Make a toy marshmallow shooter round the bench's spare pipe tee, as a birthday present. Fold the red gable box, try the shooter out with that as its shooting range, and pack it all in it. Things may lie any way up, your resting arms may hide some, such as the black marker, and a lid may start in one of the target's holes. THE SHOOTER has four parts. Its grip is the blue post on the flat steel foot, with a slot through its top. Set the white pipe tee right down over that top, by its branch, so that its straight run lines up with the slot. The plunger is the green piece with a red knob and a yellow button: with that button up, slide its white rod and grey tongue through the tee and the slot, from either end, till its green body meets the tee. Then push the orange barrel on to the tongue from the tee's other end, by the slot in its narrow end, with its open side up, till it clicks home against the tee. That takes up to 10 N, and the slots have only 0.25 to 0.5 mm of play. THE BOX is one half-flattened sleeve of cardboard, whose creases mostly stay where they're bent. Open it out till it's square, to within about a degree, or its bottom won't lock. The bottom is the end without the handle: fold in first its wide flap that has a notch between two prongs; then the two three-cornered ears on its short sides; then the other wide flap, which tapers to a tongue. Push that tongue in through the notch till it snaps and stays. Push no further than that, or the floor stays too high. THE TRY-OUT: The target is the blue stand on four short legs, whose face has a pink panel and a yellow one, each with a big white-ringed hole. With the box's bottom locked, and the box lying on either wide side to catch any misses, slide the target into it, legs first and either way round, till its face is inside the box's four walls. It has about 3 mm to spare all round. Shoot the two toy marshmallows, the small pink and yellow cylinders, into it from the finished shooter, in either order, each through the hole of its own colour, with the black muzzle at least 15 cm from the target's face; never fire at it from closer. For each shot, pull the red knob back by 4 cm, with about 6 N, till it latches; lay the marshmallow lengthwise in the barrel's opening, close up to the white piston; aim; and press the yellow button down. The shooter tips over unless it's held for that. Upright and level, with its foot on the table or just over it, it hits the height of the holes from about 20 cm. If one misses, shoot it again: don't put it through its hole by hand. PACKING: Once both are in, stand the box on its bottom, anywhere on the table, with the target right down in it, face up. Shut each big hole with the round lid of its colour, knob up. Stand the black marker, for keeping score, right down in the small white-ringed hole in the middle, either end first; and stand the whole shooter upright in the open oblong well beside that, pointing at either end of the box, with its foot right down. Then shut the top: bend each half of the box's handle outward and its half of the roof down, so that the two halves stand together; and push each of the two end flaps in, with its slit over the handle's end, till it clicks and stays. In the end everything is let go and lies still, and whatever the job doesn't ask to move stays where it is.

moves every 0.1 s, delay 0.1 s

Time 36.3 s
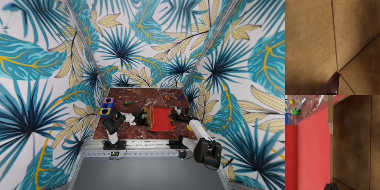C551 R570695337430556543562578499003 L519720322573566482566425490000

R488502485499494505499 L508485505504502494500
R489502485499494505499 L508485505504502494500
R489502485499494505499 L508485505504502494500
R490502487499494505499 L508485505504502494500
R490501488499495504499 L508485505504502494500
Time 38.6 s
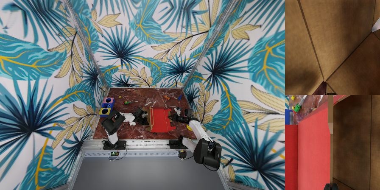C551 R569696335428555541561580500003 L521717322575563482562422487000

R494500493499497503499
R494500494500497503499
R495500496500497502499
R497500498
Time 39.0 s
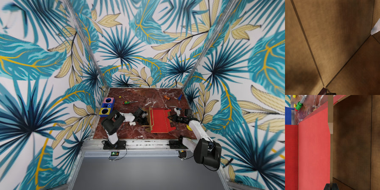C551 R568696333426554540559581500003 L521717322576563482562422487000

R498499499
hold
hold
hold
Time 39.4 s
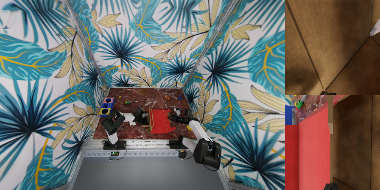C551 R567696333425554539558581501003 L521717323576563482561422487000

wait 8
R501501501 L506503502
R501503501 L513506503
R501502501 L515509504
R501502501 L515514503
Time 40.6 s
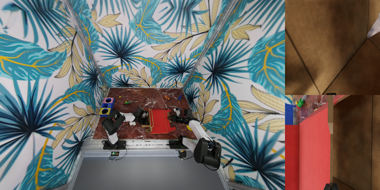C551 R567696333424553538558582501003 L523716323577562483560421485000

R501502501 L508519502498498503500
R501502501 L504519502498498504500
R501502501 L500518501498497505500
R501502501 L498517501497497505500
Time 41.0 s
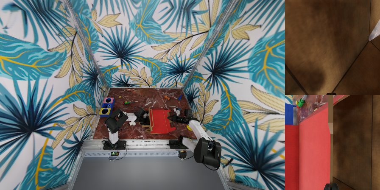C551 R567696333424553538558582501003 L526719323576562482560421484000

R501502501 L497516500497497505500
R501502501 L496518499497497506500
R501502501 L495519499497497506500
R501502500 L495518499497497506500
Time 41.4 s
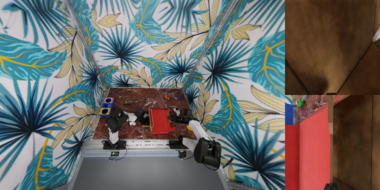C551 R567696333424553538558582502003 L525720323576563482561422484000

R501502500 L495517498496497506500
R501502500 L495515498497497505500
R501502500 L496514498497497505500
R501502500 L496514498497497505500
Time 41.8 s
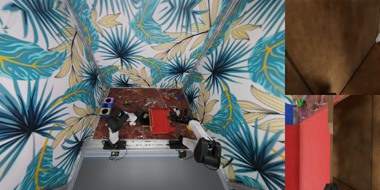C551 R567696333424553538558582502003 L525721324575564482562423485000

R501502500 L496514497496497505500
L496514497496498505500
L496514497496498505500
L496513497497498504500
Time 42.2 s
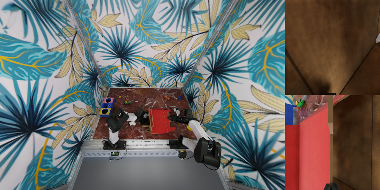C551 R567696333424553538558581502003 L525722324575564483562423485000

L496513497497498504500
L496513497497498504500
L496513497497498505500
L496513497497498505500
L496513497496498505500
R501498503 L496513497496498504500
R501494507 L496513497496498504500
R500492511 L496513496496498504500
R500488515 L496513497496498504500
R500486518 L496513496496498505500
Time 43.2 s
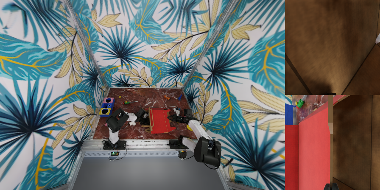C551 R567696334424553538558582501003 L525722324575564483562423485000

R501485519 L495514496496498505500
R502485520 L495514495496498505500
R502485521 L494514495496498505500
R502485523 L494515495495498506500
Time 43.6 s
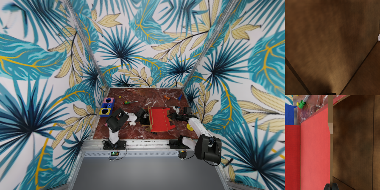C551 R566694337424554536558581501003 L526721325576563484561423484000

R502485523502502499499 L493515494495498506500
R503486524502503499499 L493515494495498506500
R503486524502503499499 L493515494495498506500
R503487525502502499499 L493516494495498506500
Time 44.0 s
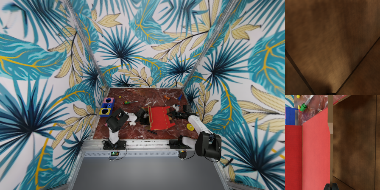C551 R566692341424554536558581501003 L526721325576563484561422484000

R503488525502502499499 L493516494495498506500
R503491521502503499499 L493515493494498506500
R503492519502503499499 L493515492494499506500
R503492519502503499499 L493514492494499505500
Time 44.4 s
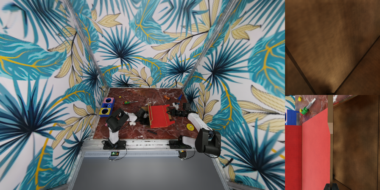C551 R566691345424553536558582502003 L526721325576564485562423484000

R503492521 L494514492494499505500
R503493521 L494514491494499505500
R503493520 L494514491494499505500
R503494520 L494513491494500505500
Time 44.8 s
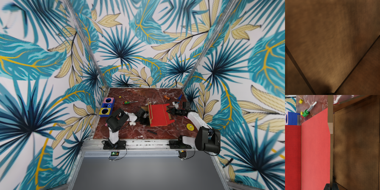C551 R566690348424553537558582502003 L526722325575564486562423484000

R502494518 L494513491494500504500
R502495515 L494513490494500504500
R503495512 L494512490494500504500
R503496511 L495512490494500504500
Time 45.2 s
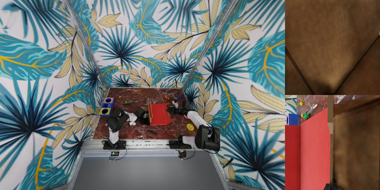C551 R566690350423553537557582502003 L526722326575565486563424484000

R503496511 L495512490494500504500
R503496510 L495512490494500504500
R503496510 L495512490494500504500
R503496510 L494512490494500504500
R503496510 L495512491494500504500
R503496510 L495511491494500504500
R503496509 L494510491495500504500
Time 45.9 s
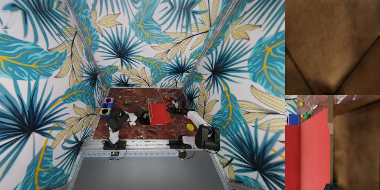C551 R565690351424553537558582503003 L526722326575564486563424485000

R503497507 L494510491495500504500
R504498506 L494510491495500504500
R504498505 L494510490495501504500
R504498505 L494510491495501504500
R503498505 L494510491495501504500
R504498505 L494510491495501504500
R504498505 L495510491495501504500
R504498505 L495510491495501504500
R503498505 L495510491496500503500
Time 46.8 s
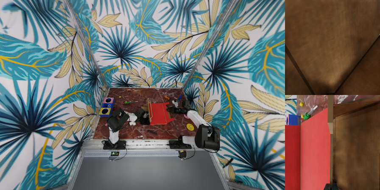C551 R565689352424553537558582503003 L526722326575564485563424485000

R503498505 L495509491496500503500
R503498505 L495510491496500503500
R503498505 L494510491496500504500
R503498505 L494509488495504503500
R503498506 L495508486495507503500
R503498506 L496507484495510502500
R502499505 L495506482495512501500
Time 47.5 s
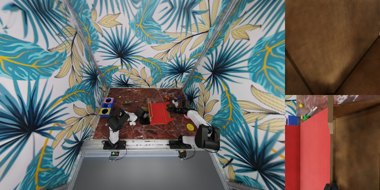C551 R566689353424553538558581502003 L526722325575564483562423485000

R502499504 L495505480495513500500
R502500504 L494505478495514500500
R501500503 L495504477495514500500
R501500503 L494503477495515500500
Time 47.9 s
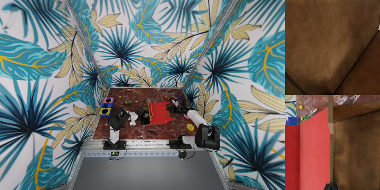C551 R566689353425553539558581502003 L526722324574563476560423479000

R501500502 L495502477494515499500
R501500502 L495501477495515499500
L495501480495511499500
L495501484496508500500
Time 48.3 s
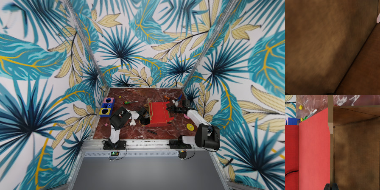C551 R566689354425553539558581501003 L526722321571562467556421474000

L495502487496505501500
L496503489497504501500
L496503490497503501500
L496503490497503501500
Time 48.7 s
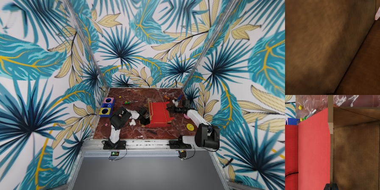C551 R566689354425554539558581501003 L526722319571561464555421473000

L496503490497503501500
L496503491497502501500
L496503491497502501500
L496503491497502502500
L496504491497502502500
L496504491497502502500
L496504491497502502500
L496504491497502502500
L496504491497502502500
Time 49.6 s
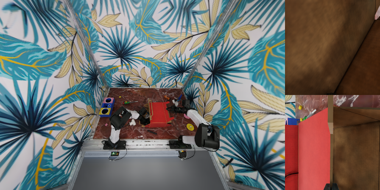C551 R566689354425554539558581501003 L526722319571561463554421473000

L496503492498502501500
L497503494
L497502496
L497502497
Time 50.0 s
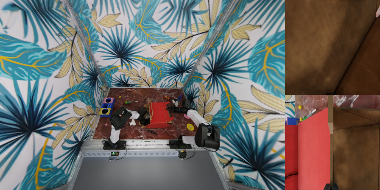C551 R566689354425554539559581501003 L526722318570560462554420473000

L497502497
L498502497
L498502497
L498502497
L498502497
L498502497
L498502497
L498502497
L498502498
L498502499
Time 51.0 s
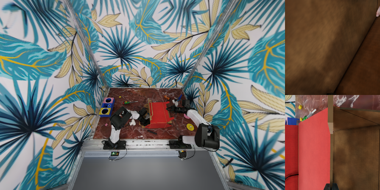C551 R566689354425554539559581502003 L526722317570560461554420473000

L498502501
L499502501
L499502501
L499502501
L499502501
L499502501
L499502501
L499502501
L499501501
L496495507500498501500
R499500500501500501499 L494489513500497501500
L496489523501489501500
L500488532502482501500
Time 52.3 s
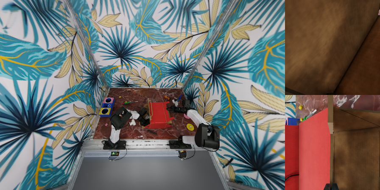C551 R566689354425553539559581502003 L525722317569560460555420475000

R500501498 L505488540505476500500
R500501497 L508488548507471500500
R499502497 L511487555509468499500
R499502496 L513487563512466499500
